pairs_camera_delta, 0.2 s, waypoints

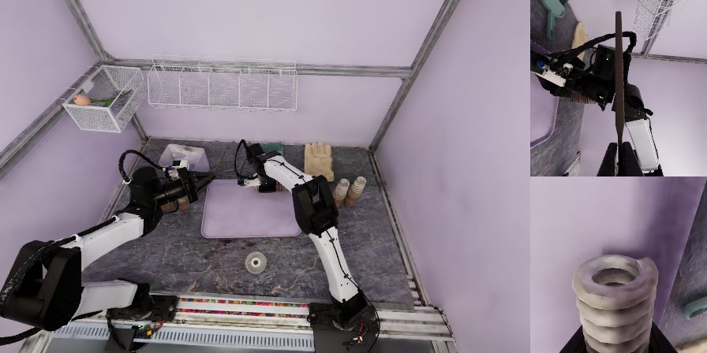R 15 41 977, 9 36 93, -2 -93 36, 46. L -173 0 734, 85 -36 39, 4 -70 -72, 5. Camera 824, 1 -62 -79

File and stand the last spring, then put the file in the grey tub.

R: position x=+0 y=-19 z=-26 rotation rx=+1.1 ry=+0.1 rz=+1.3 grip=-46 | L: position x=+0 y=+0 z=+0 grip=-5
